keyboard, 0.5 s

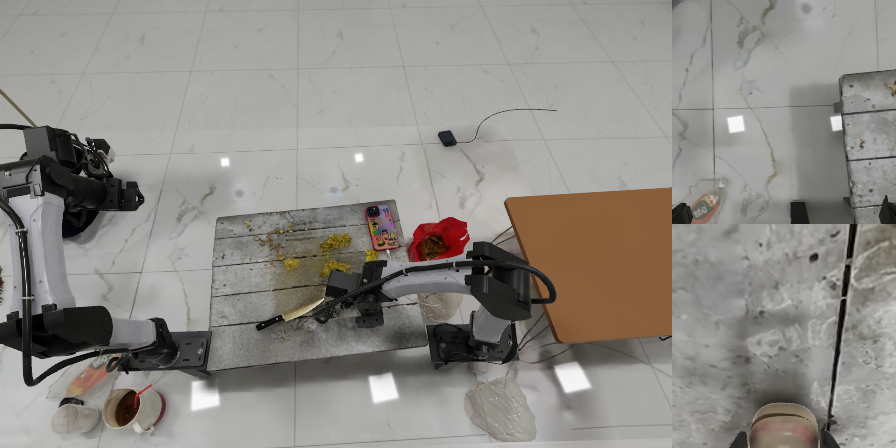R 78 928 262, 0 100 0, -11 0 99, 34. L -491 654 448, -1 89 46, 100 0 2, 92. Camera 956, 0 86 51, 100 0 0

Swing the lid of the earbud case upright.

R> a1 r2 k3 x3
